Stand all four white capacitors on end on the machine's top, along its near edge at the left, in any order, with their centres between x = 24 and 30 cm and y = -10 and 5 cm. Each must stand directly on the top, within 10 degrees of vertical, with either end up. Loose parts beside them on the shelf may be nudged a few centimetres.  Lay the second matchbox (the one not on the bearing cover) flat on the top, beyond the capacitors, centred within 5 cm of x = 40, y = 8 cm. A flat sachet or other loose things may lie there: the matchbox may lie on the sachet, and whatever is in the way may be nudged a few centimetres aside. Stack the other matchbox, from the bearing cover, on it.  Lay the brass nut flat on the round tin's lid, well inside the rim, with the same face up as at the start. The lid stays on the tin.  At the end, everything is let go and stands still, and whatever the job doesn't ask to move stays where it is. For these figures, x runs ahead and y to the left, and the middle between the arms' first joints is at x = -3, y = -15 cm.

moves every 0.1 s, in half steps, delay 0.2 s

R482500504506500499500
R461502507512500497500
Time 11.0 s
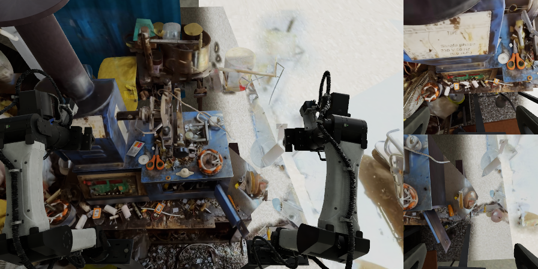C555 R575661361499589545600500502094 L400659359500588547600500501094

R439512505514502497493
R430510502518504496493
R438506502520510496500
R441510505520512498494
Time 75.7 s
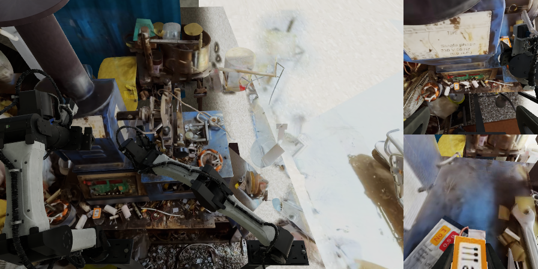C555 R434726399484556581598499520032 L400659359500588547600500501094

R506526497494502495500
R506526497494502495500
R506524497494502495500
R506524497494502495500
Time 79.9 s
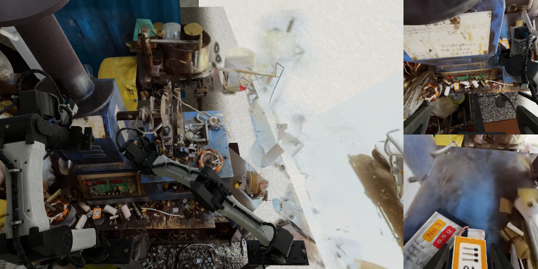C555 R435730399485558580598498519044 L400660359500588547600500501094

R488418495509498513500 L484528497518508498500
R483404486513498517500 L482540498522512496500
R480396482515498517500 L482550498518512496500
R486394477515500517513 L480554504520514496493
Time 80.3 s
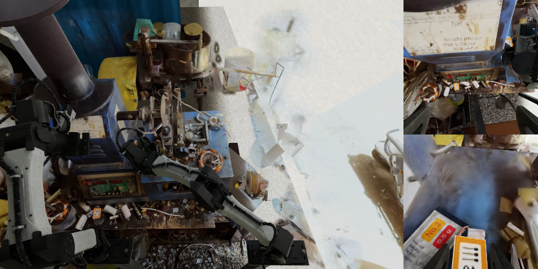C555 R435730399485558580598498519044 L396667356501587549600498502094

R491396469517502516513 L481554510524516498493
R498404460515504513507 L477562508526516498500
R500406454515506513507 L477562510526518498500
R502408452515506513507 L477558514528518499500
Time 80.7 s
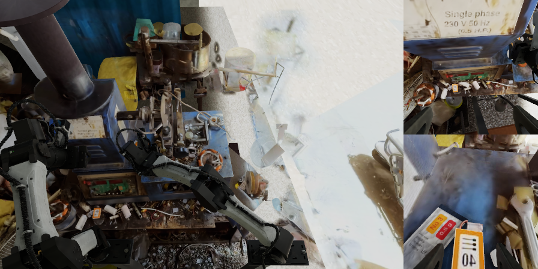C555 R436728395485558580598498520056 L392680353505586551600494501088

R506412452515506513500 L476558516530518499500
R509412449515506515505 L479560514528518499494
R509414443515506515505 L479560512528518501494
R510416437515506515500 L479560514528518501500
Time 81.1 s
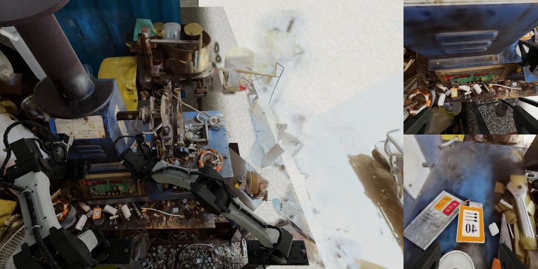C555 R438727385485559580598497520066 L387696352510582557599489498084

R506416452517506516500 L485542515524516500500
R518422453513504511500 L485546513524516500500
R532428453510504505500 L483554511524514500500
R547432446506504499500 L482572504524514498500
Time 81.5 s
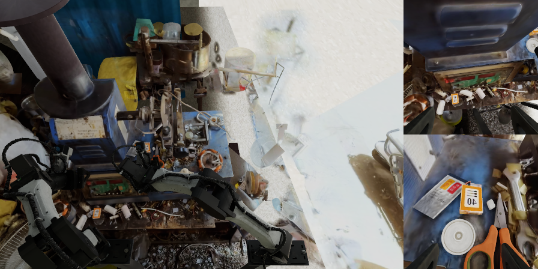C555 R439726377485558580598497521067 L384704351512578561599489494083

R548434440500498498500 L482576500524514498493
R552442432494492495500 L480572502528514501493
R556450431491488493500 L480568502530514503500
R562458431489486491500 L480568502530512503500
